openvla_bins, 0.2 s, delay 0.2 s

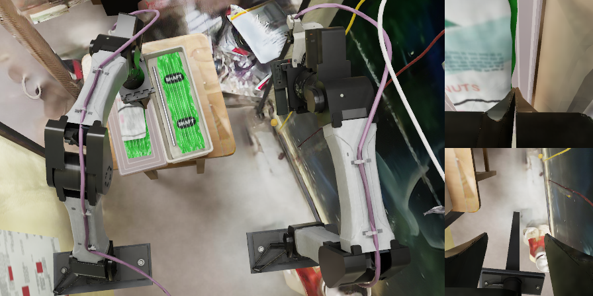R 148 -103 835, -13 -26 96, 98 -18 9, 66. L -196 -113 1027, 2 16 99, 97 -25 2, 0. Camera 1028, 5 -20 -98

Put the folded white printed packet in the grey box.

128 128 128 128 128 128 193 130 125 108 126 127 129 0
